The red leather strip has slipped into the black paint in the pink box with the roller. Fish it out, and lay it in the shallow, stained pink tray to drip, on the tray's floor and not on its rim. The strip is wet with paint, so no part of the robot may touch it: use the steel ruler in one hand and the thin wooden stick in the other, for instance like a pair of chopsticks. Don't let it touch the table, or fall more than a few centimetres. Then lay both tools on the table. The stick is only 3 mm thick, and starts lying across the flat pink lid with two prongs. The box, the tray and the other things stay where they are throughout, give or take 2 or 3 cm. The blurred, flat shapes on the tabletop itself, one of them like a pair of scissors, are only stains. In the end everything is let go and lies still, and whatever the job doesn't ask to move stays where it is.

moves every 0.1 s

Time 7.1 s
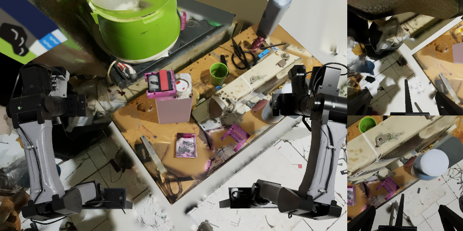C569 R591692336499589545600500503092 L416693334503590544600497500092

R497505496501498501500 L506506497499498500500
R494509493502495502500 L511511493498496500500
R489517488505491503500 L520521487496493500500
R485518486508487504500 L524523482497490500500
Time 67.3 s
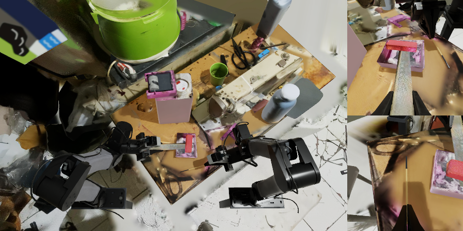C569 R531763297416549479475498597002 L488753314588546510509505401026

R500499495 L498506496496500502490
R500500495 L498505496496500502490
R501500495 L498505496496500502490
R501500495 L498505496496500502490
R501500495 L498505496496500502490
R501500495 L498505496496500502490
R501500495 L498504496497500502490
R501500495 L498504497
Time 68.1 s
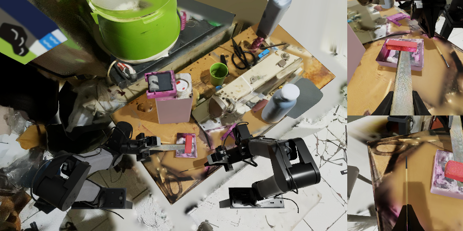C569 R531763297416549479475498597002 L487754313588547510509504400026

R501500495 L498503497
R501500496 L499503497
R500500498 L499503498
L499503498
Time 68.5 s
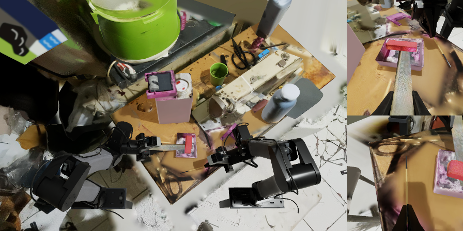C569 R531763296416549478475500597002 L487754313588547510509504400026

L499503498
L499503498
L499503498
L499503498
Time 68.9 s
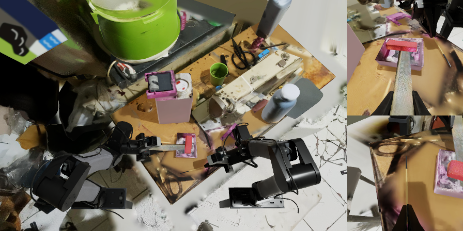C569 R531763296416549478475501597002 L487754313588547509509503400026

L499502498
L499502498
hold
hold
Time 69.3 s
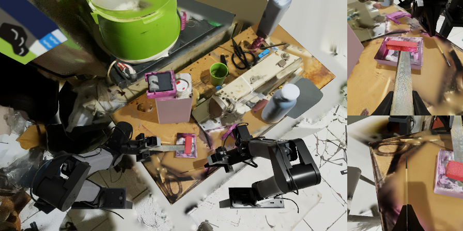C569 R531763296416549478475501597002 L487755313587548509509502400026

hold
L500500499
L500499499499500502490
L501497498499500505490
L502495499499500508490
L502494499499499510490
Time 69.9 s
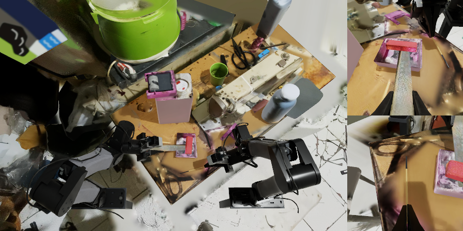C569 R531763296416549478475501597002 L488752313586551509508503400026

L500496499497499511490
L497498497496498513490
L495498497496498513490
L491498496496499514490
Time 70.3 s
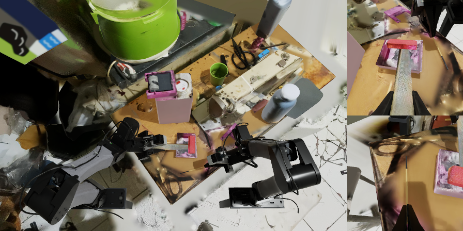C569 R531763296416549478475501597002 L489749313580559509508504400026

L488497497496499514490
L485497496496499515490
L483496494496499515490
L482495493496499514490
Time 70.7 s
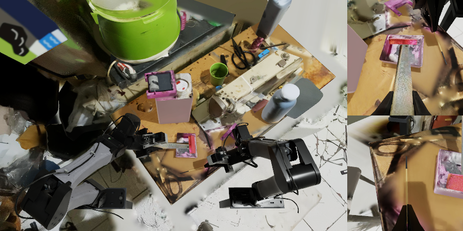C569 R531763296416549478475501597002 L487745313572568509509504400026

L482494492496500513490
L481490492497500509490
L480487493497500505490
L481487493497500501490
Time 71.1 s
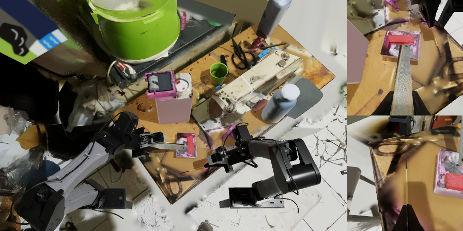C569 R531763296416549478475501597002 L482741312567573509508504400026

L483487495497499498490
L490492494497501497490
L496495493497502497490
L500497494497502498490
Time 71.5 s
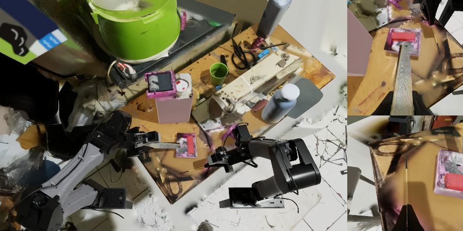C569 R531763296416549478475501597002 L479739312567573509509504400026

L500497495497501498490
L501497496497501498490
L501497497498501497490
L501496498498501497490
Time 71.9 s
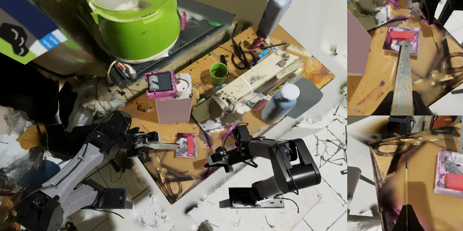C569 R531763296416549478475501597002 L479739312567574509509504400026

L501496498498501497490
L501497498498501497490
L501496498498500497490
L501497498498500497490
L501497498498500497490
L501497498497500498490
L501497498497500498490
L496499503498500495490
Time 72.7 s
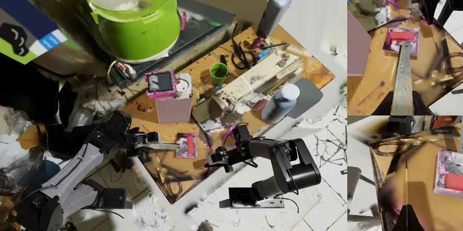C569 R531763296416549478475501597002 L479739312567573509508504400026

L491501507498501493490
L481506516498501489490
L476512519498504486490
L482513513498505487490
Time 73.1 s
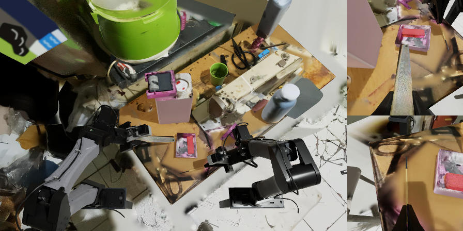C569 R531763296416550478475501597002 L471740319572569512513503401026

L487515512499508485490
L490515513501509481490
L490522519501509479490
L491522522503508477490
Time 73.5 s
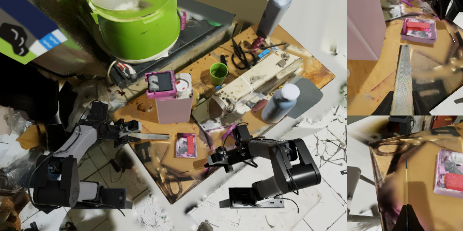C569 R531763296416550478475501597002 L465749324580560506509498400026

L499509516506508481490
L501506515507506481490
L502505512506505482490
L500508511502504484490
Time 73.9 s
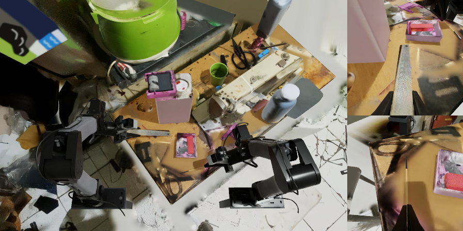C569 R531763296416550478475501597002 L464754330587550504503503400026

L500510507500503486490
L501507504500502487490
L502507501499501487490
L502506500498500489490
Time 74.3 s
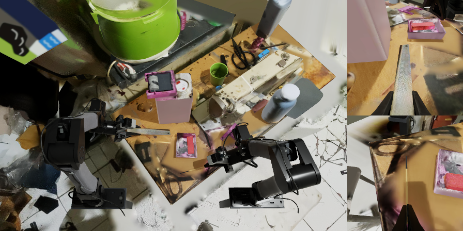C569 R531763296416550478475501597002 L464758332590544502500505400026

L501505500497500490490
L501505500497499490490
L500507499497499490490
L500507497496499491490
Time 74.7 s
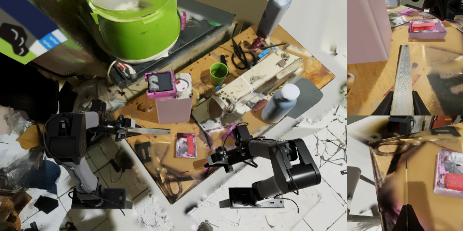C569 R531763296416550478475501597002 L464760333592540502499506400026

L500506496496499493490
L499505496495498494490
L499504496495498495490
L499504495494498495490
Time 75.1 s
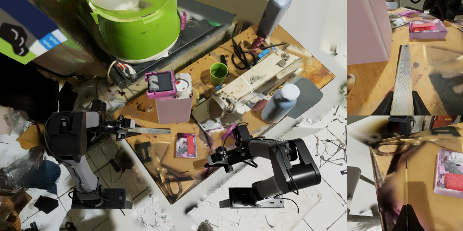C569 R531763296416550478475501597002 L464760334592538502499508400026

L499504494494498495490
L499504494493498495490
L499504493493498495490
L499504493493498495490
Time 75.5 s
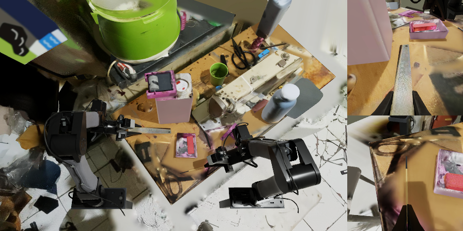C569 R531763296416550478475501597002 L464760334593538502499509400026

L499504493493498495490
L499504493493498495490
L499504493492498495490
L499504493492498495490
L499503493493499496490
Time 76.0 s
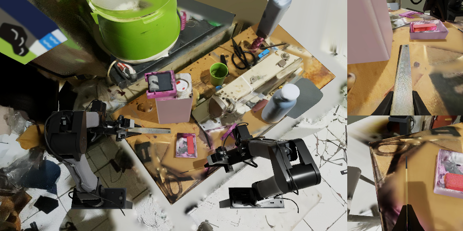C569 R531763296416550478475501597002 L464761334593537502499507400026

L500502493494499497490
L500501493494499497490
L500501493494499497490
R500499500500500500514 L500502493494499497508
R500499500500500500510 L500503493494499497500
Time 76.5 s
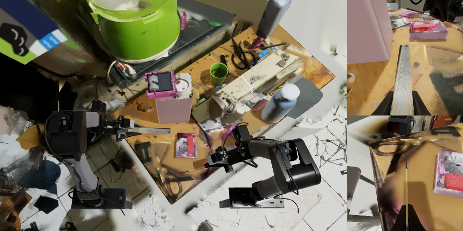C569 R531763296416550478475500597009 L464761334593536502499508400026

R500500500500500500518 L500503493494499497521
R500500500500500500509 L500503493494499497521
R501498500500500500506 L499502493494499497513
R501496500 L499500493494499497500
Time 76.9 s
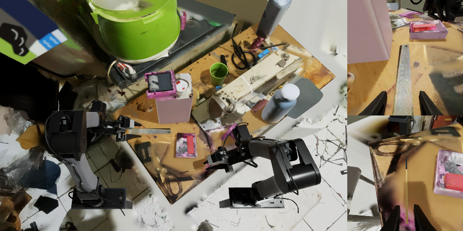C569 R531762296416550478475500597021 L464761334593536502500507400046

R501490500 L498492494495499497500
R501484500 L497483494495499498500
R503475499 L492472494495499498500
R505470498 L488462496496499498500
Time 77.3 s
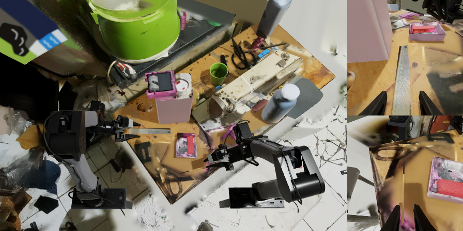C569 R531757297416550479474497597021 L463758334593536502500505400046

R506470496496500499500 L486459495497500498500
R507474494495500499500 L487462491496500498500
R507485492494500499500 L493474487494501498500
R506493492495500499500 L497483486494501498500
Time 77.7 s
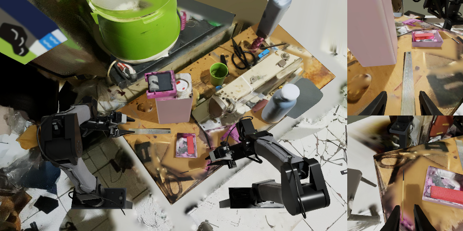C569 R532749297416549478474498596021 L459750335594535503501507400047

R505498494496500499500 L500489488495501498500
R504498497 L500491491496500499500
R503498499 L500491494496499499500
R503499500 L500492495496499499500
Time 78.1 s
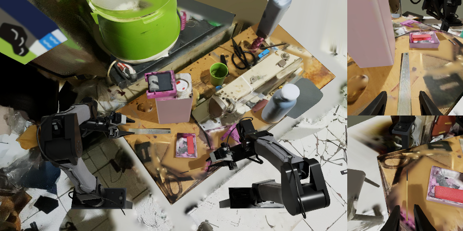C569 R532749296416549477473500596021 L459750334594535502500506400047

R502499501 L500492495497499499500
R502499501 L500492495497499499500
R502499501 L500492495497499499500
R503499501 L500492495497499499500
R503499501 L500492495497499499500
R502499501 L500492495497499499500
R502499500 L500493494496499499500
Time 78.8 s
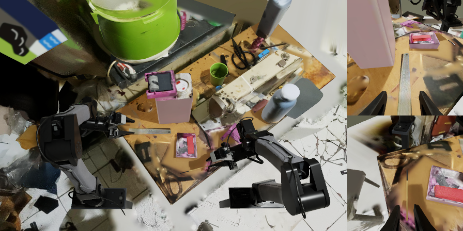C569 R532749296416549477474500596021 L459748333594535502500506400047

R502499501 L500495495496499499500
R502499501 L500498496496500499500
L500499497497500499500
L500499498
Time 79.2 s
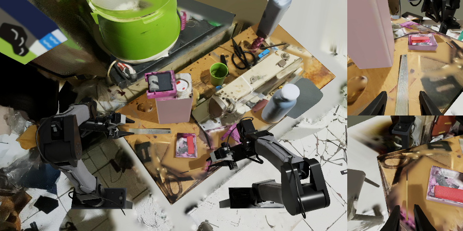C569 R532749296416549477474500596021 L459747332594535501500504400047

hold
hold
hold
hold
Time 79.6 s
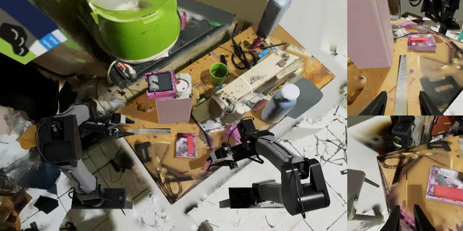C569 R533749296416549477474500597021 L459747332594534501500503400047

hold
hold
hold
hold
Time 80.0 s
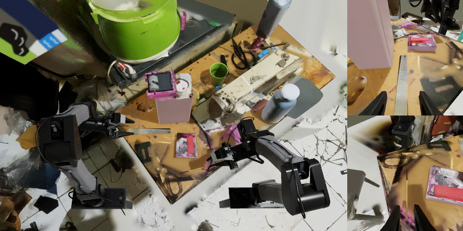C569 R533749296416549477474500597021 L459747332594534501500503400047

hold
hold
hold
hold
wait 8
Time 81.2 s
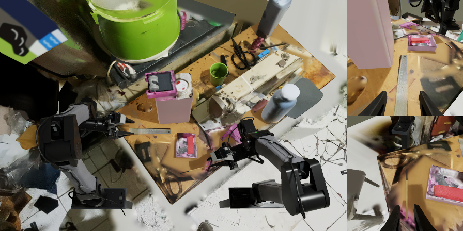C569 R533749296416549477474500597021 L459747332594534501500503400047

done
